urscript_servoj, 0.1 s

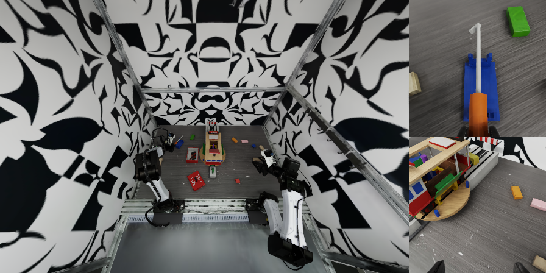R joints -22 34 41 -48 -46 -32, 214 -260 241, 75 47 -46, 53 -85 0, 54. L joints 15 106 58 1 30 29, 453 334 75, 68 -34 -65, -45 -89 0, 15. Camera -116 79 904, 62 -1 -78, -1 -100 1
servoj([-0.3758, 0.5848, 0.7108, -0.8426, -0.8077, -0.5507]) # right
rq_move(103) # right
servoj([0.2616, 1.8489, 1.0083, 0.0260, 0.5162, 0.4990]) # left
rq_move(212) # left

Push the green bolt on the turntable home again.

rq_move(102) # right
servoj([0.2468, 1.8449, 0.9839, 0.0586, 0.4885, 0.4748]) # left
rq_move(255) # left
